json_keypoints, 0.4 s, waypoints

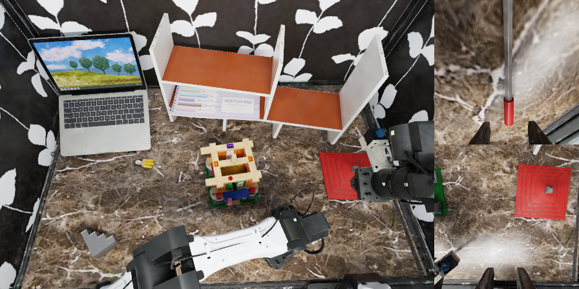R 230 -297 249, 37 1 -93, 1 -100 0, 24. L 124 -99 53, 2 2 -100, -81 -58 -3, 38. Camera 22 40 818, 49 -2 -87, -3 -100 1
{"right": {"points": [185.9, -297.4, 361.0, 229.9, -274.8, 249.5, 230.2, -318.8, 249.4]}, "left": {"points": [121.1, -101.0, 173.1, 100.3, -115.8, 52.3, 147.7, -81.7, 54.0]}}

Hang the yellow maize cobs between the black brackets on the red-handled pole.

{"right": {"points": [185.9, -297.4, 361.0, 229.9, -274.3, 249.5, 230.2, -319.3, 249.4]}, "left": {"points": [124.2, -98.4, 168.8, 99.1, -113.7, 48.8, 146.6, -78.9, 48.8]}}
